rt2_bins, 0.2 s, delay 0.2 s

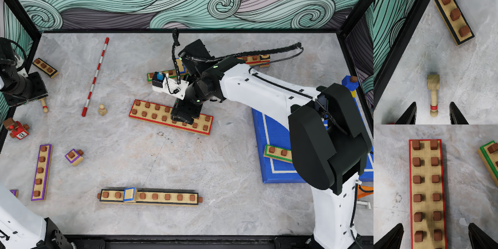R 388 32 67, 17 47 -87, 96 -29 4, 83. L 434 465 60, 39 19 -90, 44 -90 -1, 43. Camera -3 7 717, 45 0 -89, 0 -100 0

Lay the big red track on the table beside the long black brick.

0 127 128 127 128 130 128 28 128 128 128 129 128 128 140
